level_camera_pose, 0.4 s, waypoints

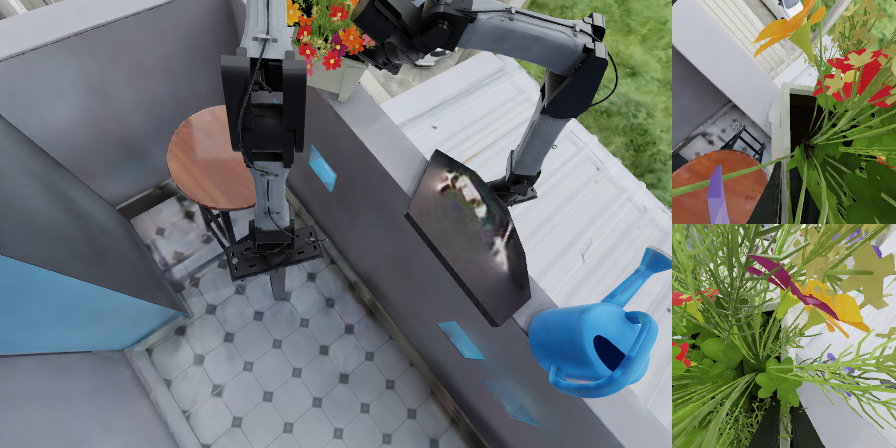R 143 527 592, -21 70 68, 91 39 -12, 8. L -1 507 624, 31 82 48, 95 -28 -13, 9. Camera 769, 14 93 34, 99 -15 0
R536632398479570568591539488008 L500627406531582548595472487009

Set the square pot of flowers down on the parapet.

R538631399477568570590542489005 L501630407533581549594469488003
